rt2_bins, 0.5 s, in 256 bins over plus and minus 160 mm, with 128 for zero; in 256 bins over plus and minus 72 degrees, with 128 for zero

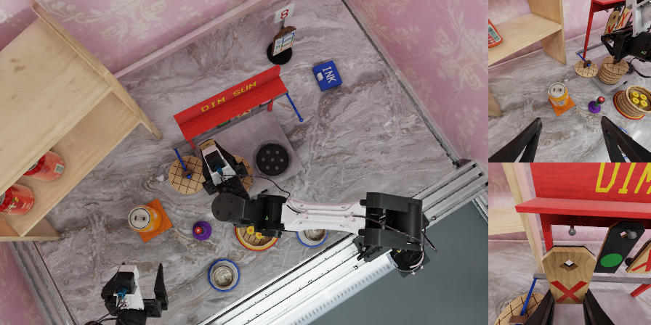R 398 4 201, 97 -5 -22, -4 -100 4, 33. L 239 260 239, 73 -46 -51, -53 -85 0, 76. Camera 186 39 1144, 15 -9 -98, -51 -86 0

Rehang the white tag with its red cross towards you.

0 128 128 128 128 128 128 197 128 129 128 128 128 128 46
